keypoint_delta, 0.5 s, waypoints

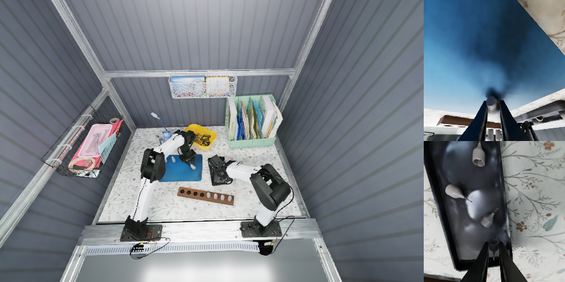R 55 870 414, 0 95 30, 100 -1 2, 15. L -150 871 512, 16 96 -22, 84 -1 55, 21. Camera 892, -1 77 63, 100 1 0

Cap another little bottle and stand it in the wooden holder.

R503459499501508467490510462 L534470458533483575537504611
